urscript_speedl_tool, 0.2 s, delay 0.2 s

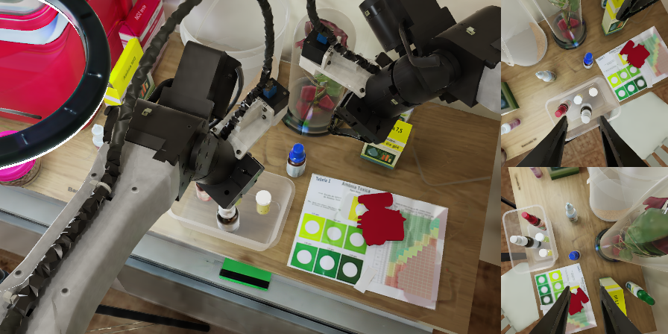R 124 624 399, -39 89 23, 53 2 85, 40. L -17 630 324, 29 90 33, 70 3 -71, 45. Camera 777, 0 89 46, 100 0 0

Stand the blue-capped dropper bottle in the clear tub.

speedl(in_tool([-0.059, 0.193, 0.045, -0.09, 0.00, 0.16]), a=5) # right
rq_move(130) # right
speedl(in_tool([0.110, -0.046, 0.108, -0.18, 0.04, 0.30]), a=5) # left
rq_move(130) # left
